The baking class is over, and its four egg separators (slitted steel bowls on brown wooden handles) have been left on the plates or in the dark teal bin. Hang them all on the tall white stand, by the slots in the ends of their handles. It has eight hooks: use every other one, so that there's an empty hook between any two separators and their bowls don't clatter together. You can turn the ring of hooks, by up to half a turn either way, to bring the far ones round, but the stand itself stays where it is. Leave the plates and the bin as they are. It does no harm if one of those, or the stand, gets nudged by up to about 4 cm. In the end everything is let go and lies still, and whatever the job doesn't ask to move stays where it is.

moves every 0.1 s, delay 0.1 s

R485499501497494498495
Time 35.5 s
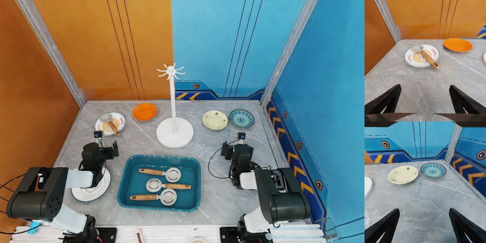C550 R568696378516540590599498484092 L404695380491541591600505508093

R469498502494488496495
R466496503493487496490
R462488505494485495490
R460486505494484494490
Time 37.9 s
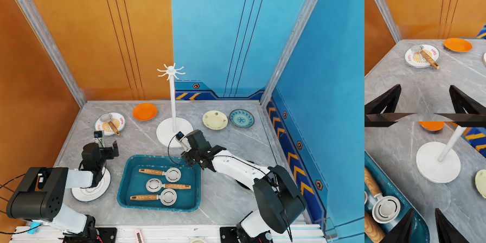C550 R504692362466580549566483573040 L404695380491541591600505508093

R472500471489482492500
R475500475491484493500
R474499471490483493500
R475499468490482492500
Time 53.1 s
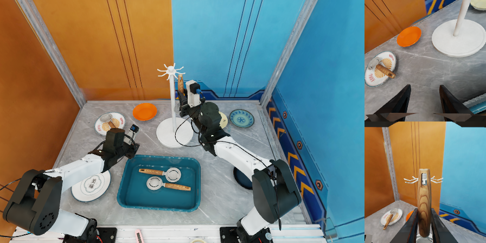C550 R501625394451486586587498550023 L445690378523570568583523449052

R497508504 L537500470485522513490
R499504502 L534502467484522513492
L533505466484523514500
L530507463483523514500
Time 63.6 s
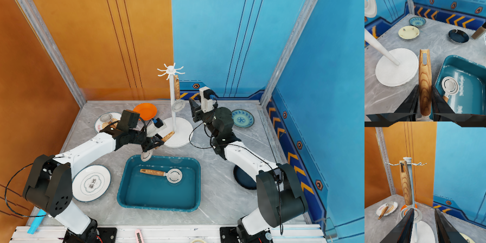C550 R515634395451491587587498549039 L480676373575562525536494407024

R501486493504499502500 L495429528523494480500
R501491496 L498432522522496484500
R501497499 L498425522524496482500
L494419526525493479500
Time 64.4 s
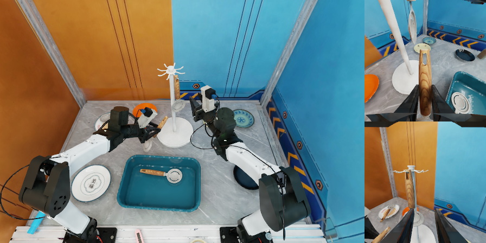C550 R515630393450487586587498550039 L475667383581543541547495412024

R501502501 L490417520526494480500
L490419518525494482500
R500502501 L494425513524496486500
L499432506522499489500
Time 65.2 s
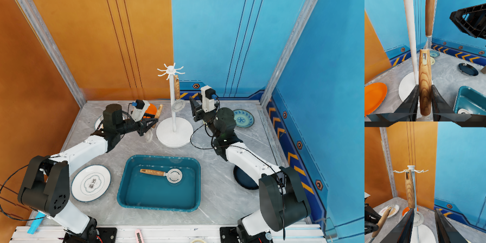C550 R515630393450487586587498550039 L471655390582524551554494416024

L493431507523496488500
L491428509523495485500
L489422513524494481500
L489427511523494483500
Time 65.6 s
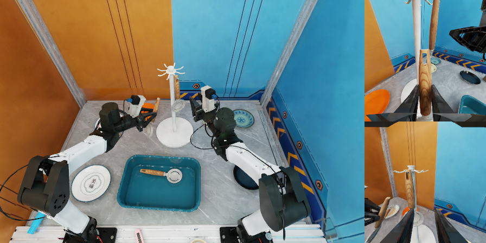C550 R515630393450487586587498550039 L470648393583512555556494417024

L490432508522495486500
L492427506523495486500
L493423507523494486500
L493428506522494488500
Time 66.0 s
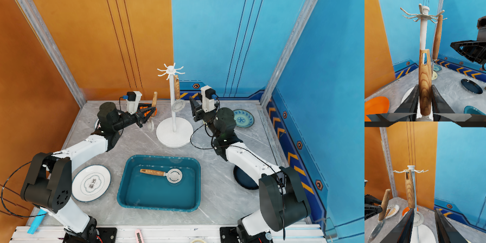C550 R515630393450487586587498550039 L469644395582503557557491418024

L493425505523494488500
L493424503523494488500
L493428502522495490500
L493430501522495490500
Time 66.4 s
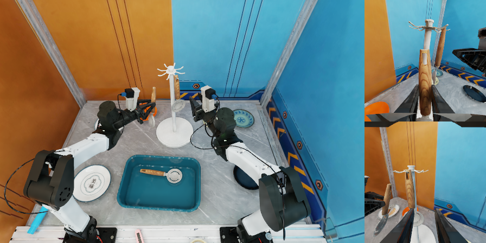C550 R515630393450487586587498550039 L468640398580496559559491420024

L493432499522495490500
L497435500521496491500
L499437500520496493500
L500438500520496493500
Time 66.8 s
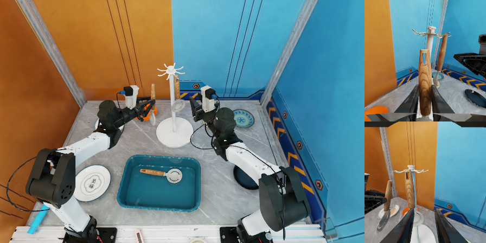C550 R515630393450487586587498550039 L468638400580493560559490420024

L501439499520496494500
L503442498519496494500
L501443496519497494500
L499443495518496494500
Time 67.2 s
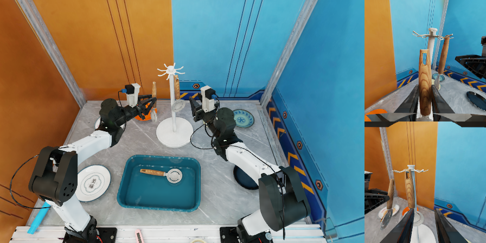C550 R515630393450487586587498550039 L470637401579492560560491420024

L496442495519496494500
L496441494519496494500
L496441494519497494500
L496442494519497494500
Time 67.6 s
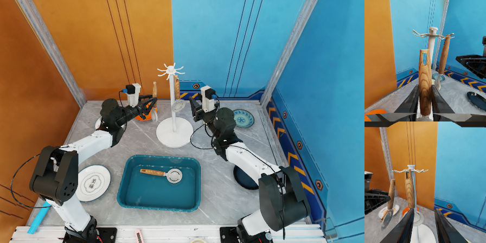C550 R515630393450487586587498550039 L470637402579492561560491421024

L497446493518497495500
L497458492514498496500
L497470491510499497500
L497478492507500498500
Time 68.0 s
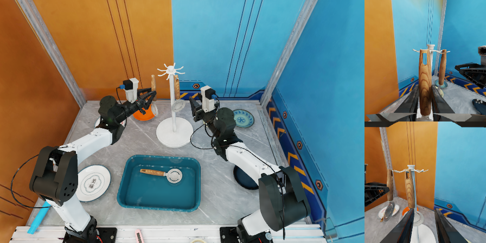C550 R515630393450487586587498550039 L469627401577482561562497421024

L498485494505500499500
L499493497
hold
L500504501
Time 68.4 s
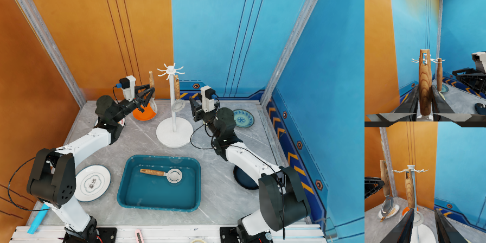C550 R515630393450487586587498550039 L469622399577477560562501421024

L500504502
L500505501
L500504501
L500504501
L500504501
L500504501
L500504501
L500503501
L500502501
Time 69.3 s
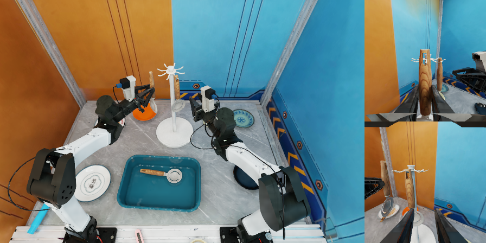C550 R515630393450487586587498550039 L469622399577478560562501421024

L501502500
hold
hold
R489509496495497494500 L504505504
R477519492491494488500 L508509508
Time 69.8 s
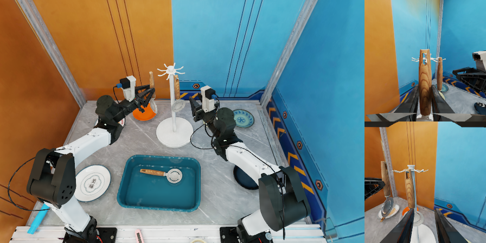C550 R515631393450488586587498550039 L469623399577479560562500421024

R478518492491494488500 L508509508
R473521488489493486500 L511510510
R470524485488492483500 L512510511
R476519486490493486500 L510507510
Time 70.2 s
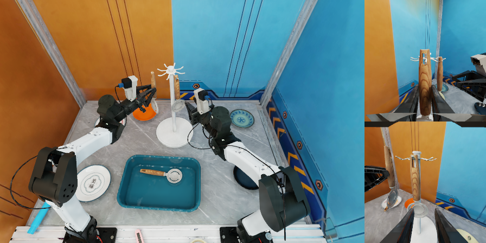C550 R508638391445504584583493555039 L471623401577479560561501421024

R475522484489492485500 L506506508
R476527482488491483500 L503507507
R480520484490493486500 L502507507
R477524481489491485500 L502508507
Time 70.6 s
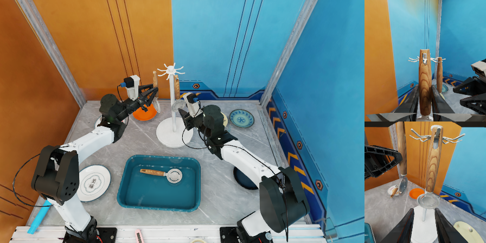C550 R501644388441519578578488562039 L472623401578478559561501421024

R476531480487490483500 L502507507
R481526483489492486500 L502507506
R479530480488490484500 L502504503
R479535477486490482500
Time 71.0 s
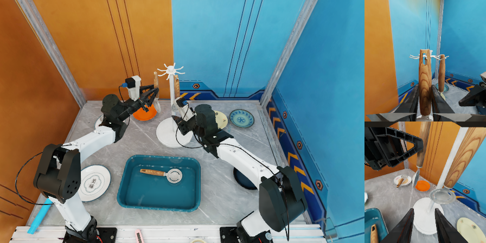C550 R495650384439534571571484568039 L473626403577480561562500421024

R475537473485488479500 L500496499
R475540469484487478500 L500497499
R479542467483487477500 L500498499
R484543466483487476500
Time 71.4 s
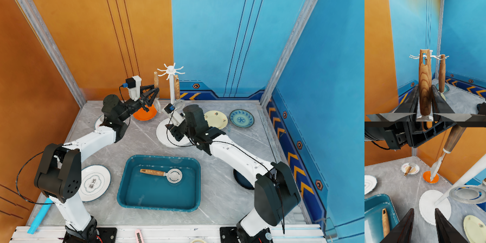C550 R486659377439553558559482579039 L473625403577479560562500421024

R486542465483487476500
R488541463483487475500
R490540461483487475500
R492539460483487475500
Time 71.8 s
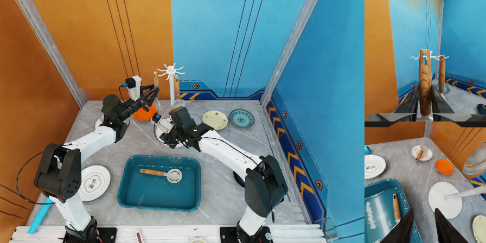C550 R479669369445572542545483588039 L473625403577478560562500421024

R495538459483487474500
R496538458483487474500
R498536458483487474500
R501534460484488476500
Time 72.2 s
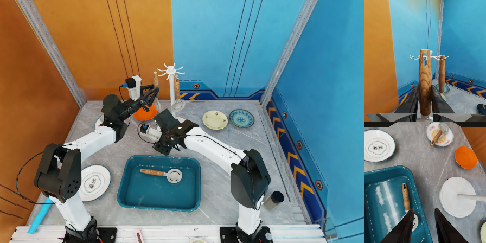C550 R473678360457587525530488595039 L473625403577478560562500421024

R506528465487490479500
R509525470489492482500
R510521474491493485500
R508519477492494487500
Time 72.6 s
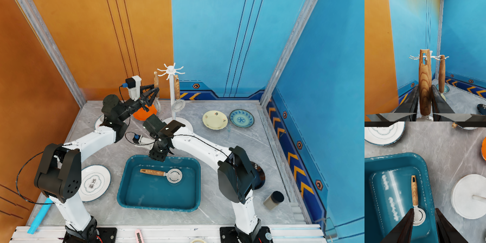C550 R471685354468594514521492597039 L473625403577478560562500421024

R507518479493495488500
R506515481493495489500
R506513483494496490500
R506512483494496491500
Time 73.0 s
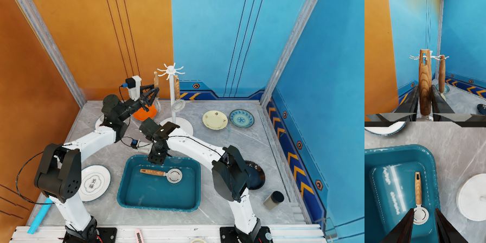C550 R470688352473596510517495598039 L473625403577478560562500421024

R507513483494496491500
R507512483494496491500
R508510485495496492500
R509507486495497493500
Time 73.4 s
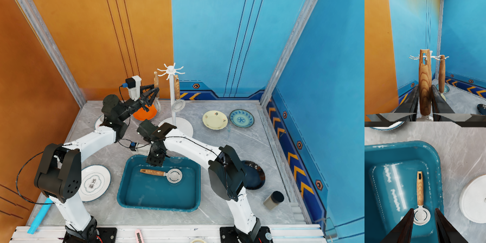C550 R469691350476597508516496599039 L473625403577478560562500421024

R509505487496497493500
R509505487496498493500
R508505488496498494500
R508505489496498494500
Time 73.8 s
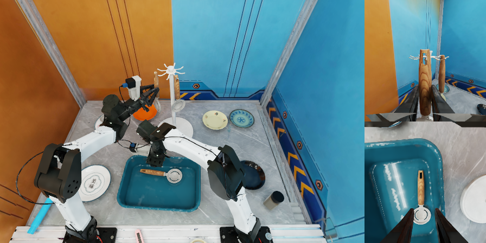C550 R470691349478597507514497599039 L473625403577478560562500421024

R507504492497499496500
R505503495498499497500
R502501498
hold
